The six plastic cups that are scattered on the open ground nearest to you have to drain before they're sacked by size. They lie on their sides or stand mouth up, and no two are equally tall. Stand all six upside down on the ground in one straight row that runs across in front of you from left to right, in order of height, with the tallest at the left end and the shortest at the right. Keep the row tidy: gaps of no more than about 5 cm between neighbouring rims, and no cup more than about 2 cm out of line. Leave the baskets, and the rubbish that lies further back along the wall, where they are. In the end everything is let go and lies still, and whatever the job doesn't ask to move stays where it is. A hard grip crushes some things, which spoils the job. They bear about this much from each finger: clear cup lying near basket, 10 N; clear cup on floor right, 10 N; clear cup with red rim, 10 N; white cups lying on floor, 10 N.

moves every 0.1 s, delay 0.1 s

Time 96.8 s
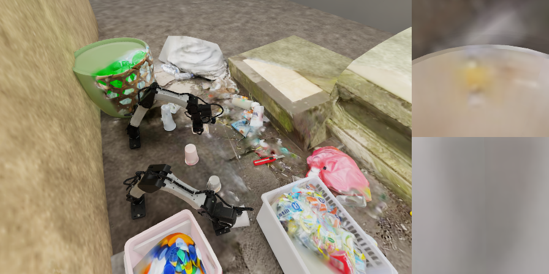C550 R520755323531595505523498403094 L487745466512599509502509400078

L482510477491508511500
L486506483493506508500
L488502485495505507500
L489499486495504506500
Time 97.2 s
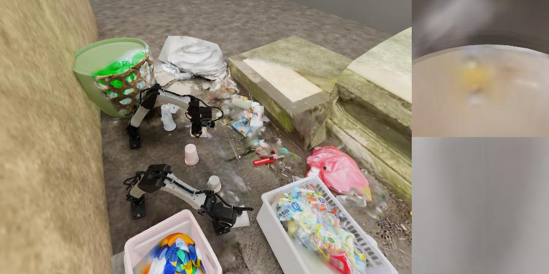C550 R520755323531595505523498403094 L484748463506600503497503400078

L489499487496504505500
L490499487496504505500
L490499488496504505500
L490498488496504505500
L489499488496504505500
L490499488496504505500
L490499488496504505500
L490498488496503505500
L490499488496503505500
